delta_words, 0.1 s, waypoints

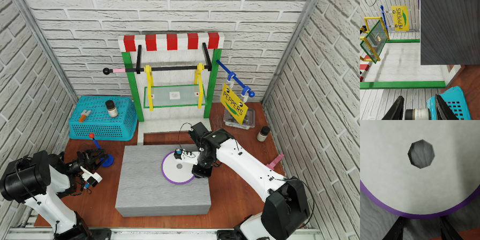R 80 749 340, -16 99 4, 27 0 96, 46. L -322 760 416, 87 0 50, 0 100 0, 39. Camera 903, 1 78 62, 100 -1 0

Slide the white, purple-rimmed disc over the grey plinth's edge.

R left 16 up 1 away 6 tipnear 1 cw 1 tipright 3 open 1 L up 1 tipaway 0 open 1
